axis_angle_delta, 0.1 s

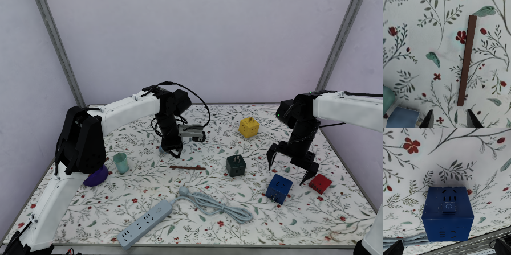R 265 -274 90, -21 14 -97, -58 -82 1, 94. L 379 75 65, 1 -17 -99, -100 -5 0, 34. Camera -162 1 650, 76 3 -65, 2 -100 -2

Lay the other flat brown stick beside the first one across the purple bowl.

right position: 0.0 0.0 0.0; rotation: -0.36 0.90 -0.25 0.1
left position: -1.7 -2.0 0.1; rotation: 0.09 0.12 -0.99 4.4; gripper: 3.6
